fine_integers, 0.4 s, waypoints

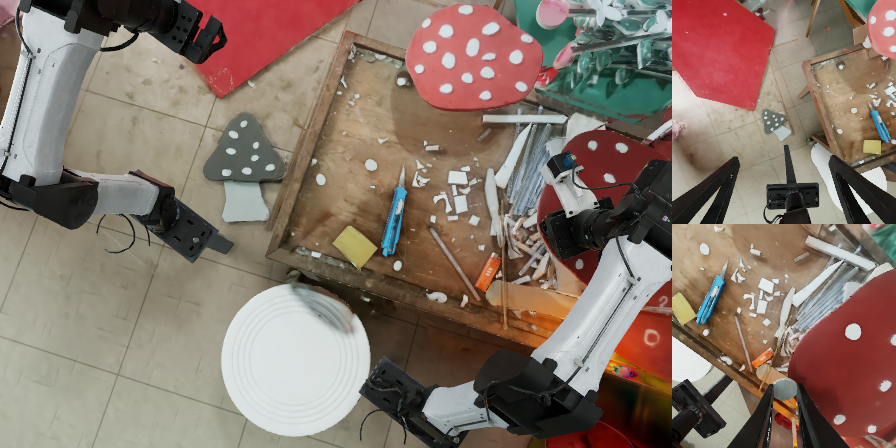R 383 -278 198, 9 23 -97, 84 -54 -5, 25. L 275 349 309, 44 -2 -90, -1 -100 2, 94. Camera 72 -66 1010, 12 9 -99, 60 -80 0
38316,-27779,19767,-26132,-14116,-2753,2514,27504,34923,30882,30375,-114,7062,9448

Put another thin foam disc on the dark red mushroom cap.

40700,-32014,17504,-26108,-12924,-2419,1864,27500,34916,30888,30372,-117,7063,9460
